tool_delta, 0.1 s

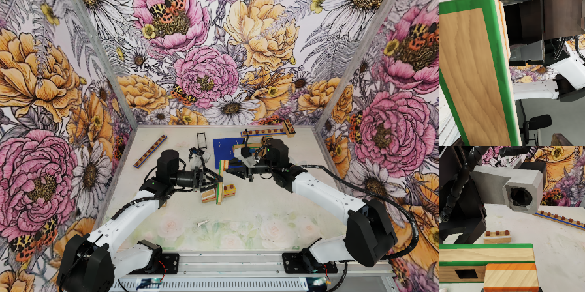R 42 608 403, -98 20 9, 8 -10 99, 30. L 3 596 334, 99 12 -2, 11 -96 -24, 56. Camera 866, 1 77 64, 100 -1 0

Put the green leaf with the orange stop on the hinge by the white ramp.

R507501499500502495470 L486493503500498494501
